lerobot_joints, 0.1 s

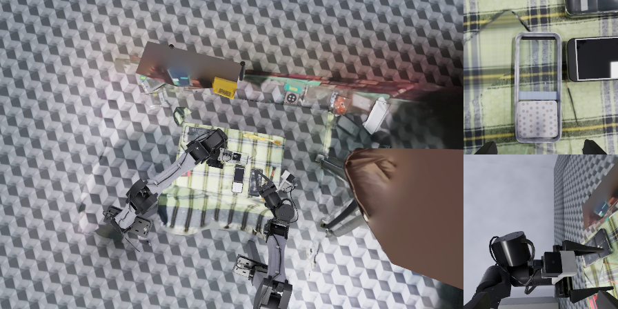R joints 6 90 40 42 -43 79, 404 -145 205, 65 76 -11, -1 -13 -99, 85. L joints -29 133 113 -52 21 47, 428 6 66, 7 -45 -89, -99 -17 0, 69. Camera 380 -46 1331, 5 2 -100, 35 -94 0
{"right_j1.pos": 6.3, "right_j2.pos": 90.5, "right_j3.pos": 40.0, "right_j4.pos": 42.0, "right_j5.pos": -42.8, "right_j6.pos": 78.6, "right_grip.pos": 92, "left_j1.pos": -29.0, "left_j2.pos": 133.3, "left_j3.pos": 113.4, "left_j4.pos": -51.8, "left_j5.pos": 21.4, "left_j6.pos": 47.4, "left_grip.pos": 75}

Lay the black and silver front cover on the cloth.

{"right_j1.pos": 5.6, "right_j2.pos": 91.7, "right_j3.pos": 38.3, "right_j4.pos": 54.0, "right_j5.pos": -44.0, "right_j6.pos": 84.7, "right_grip.pos": 93, "left_j1.pos": -29.0, "left_j2.pos": 132.9, "left_j3.pos": 113.3, "left_j4.pos": -51.8, "left_j5.pos": 21.4, "left_j6.pos": 47.4, "left_grip.pos": 76}
